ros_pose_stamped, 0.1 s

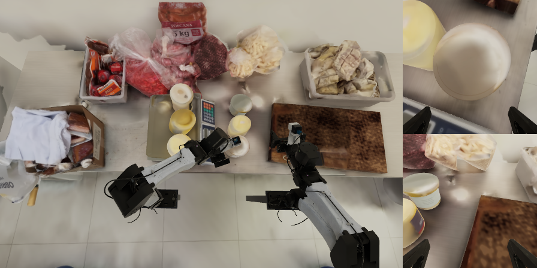R 295 -266 127, 91 13 -40, 14 -99 1, 94. L 218 -5 96, 22 -52 -82, -95 -31 -6, 95. Camera 16 89 954, 30 1 -95, 1 -100 -1
right_pose: {position: {x: 0.2953, y: -0.2665, z: 0.1266}, orientation: {x: -0.834, y: -0.060, z: -0.547, w: 0.036}}
right_gripper: {position: 0.0940}
left_pose: {position: {x: 0.2175, y: -0.0048, z: 0.0957}, orientation: {x: 0.767, y: -0.569, z: 0.256, w: 0.149}}
left_gripper: {position: 0.0945}

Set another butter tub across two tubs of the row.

right_pose: {position: {x: 0.2954, y: -0.2665, z: 0.1267}, orientation: {x: -0.834, y: -0.060, z: -0.547, w: 0.036}}
right_gripper: {position: 0.0943}
left_pose: {position: {x: 0.2127, y: -0.0019, z: 0.0997}, orientation: {x: 0.764, y: -0.573, z: 0.252, w: 0.153}}
left_gripper: {position: 0.0946}
